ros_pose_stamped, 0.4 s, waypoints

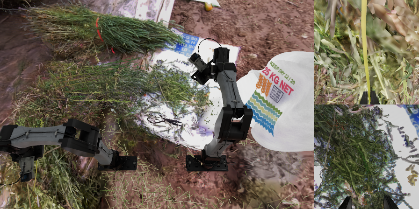R 408 -180 211, 50 43 -75, 72 -69 7, 39. L -4 555 171, -5 21 -98, -21 95 21, 5. Camera -190 10 976, 48 1 -88, 0 -100 -2
right_pose: {position: {x: 0.4079, y: -0.1797, z: 0.2110}, orientation: {x: -0.856, y: -0.378, z: -0.337, w: 0.105}}
right_gripper: {position: 0.0389}
left_pose: {position: {x: -0.0038, y: 0.5549, z: 0.1709}, orientation: {x: 0.109, y: -0.988, z: -0.107, w: 0.013}}
left_gripper: {position: 0.0050}

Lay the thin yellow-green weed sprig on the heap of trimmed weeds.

right_pose: {position: {x: 0.4073, y: -0.1793, z: 0.2106}, orientation: {x: -0.857, y: -0.376, z: -0.336, w: 0.105}}
right_gripper: {position: 0.0399}
left_pose: {position: {x: -0.0425, y: 0.5515, z: 0.1382}, orientation: {x: 0.176, y: -0.980, z: -0.093, w: 0.016}}
left_gripper: {position: 0.0000}
